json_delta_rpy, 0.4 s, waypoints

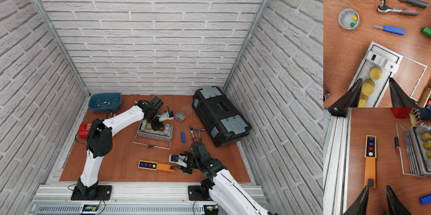R 134 -140 95, 23 70 -67, 97 -15 18, 34. L 360 -58 113, 13 -39 -91, -97 -24 -4, 45. Camera -123 -59 886, 64 0 -77, 0 -100 1

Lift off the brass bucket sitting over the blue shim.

{"right": {"position": {"x": 1.6, "y": 1.3, "z": 2.8}, "rotation": {"roll": 0.4, "pitch": -0.3, "yaw": -0.1}}, "left": {"position": {"x": 1.8, "y": -1.1, "z": -14.6}, "rotation": {"roll": 1.4, "pitch": 0.8, "yaw": 0.5}, "grip": 0.51}}
